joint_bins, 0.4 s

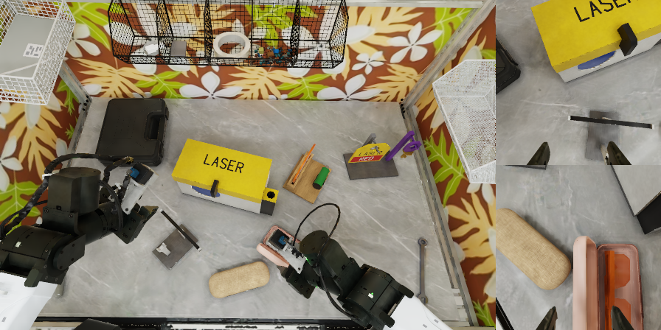R joints 45 59 38 -35 -6 -8, 179 -100 124, 33 47 -82, 82 -57 0, 44. L joints -11 63 62 -52 12 22, 277 213 231, 54 -33 -77, -59 -80 -7, 45. Camera 66 -2 834, 46 -1 -89, 1 -100 1

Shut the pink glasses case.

127 130 124 134 126 127 121 151 124 127 129 132 122 119
